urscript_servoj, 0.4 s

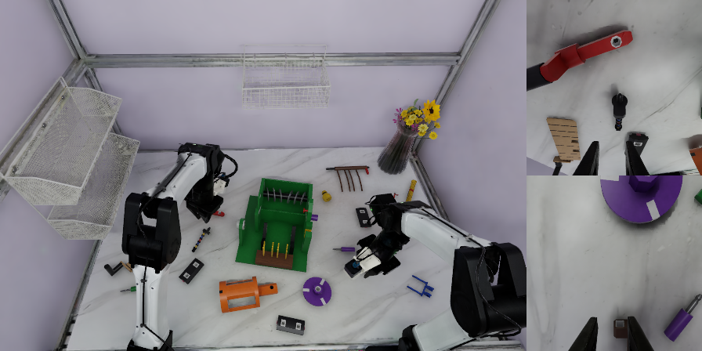R joints 6 89 53 -61 -16 -115, 217 -232 58, -14 26 -96, 87 50 0, 25. L joints -13 125 108 -81 -6 17, 381 227 86, -11 12 -99, -52 -85 -5, 25. Camera -116 60 878, 64 -2 -77, -2 -100 0
servoj([0.1063, 1.5464, 0.9308, -1.0616, -0.2824, -2.0027]) # right
rq_move(190) # right
servoj([-0.2356, 2.1748, 1.8870, -1.4197, -0.0996, 0.2899]) # left
rq_move(190) # left

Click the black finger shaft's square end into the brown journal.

rq_move(188) # right
servoj([-0.2206, 2.2104, 1.8464, -1.4485, -0.0694, 0.3168]) # left
rq_move(187) # left
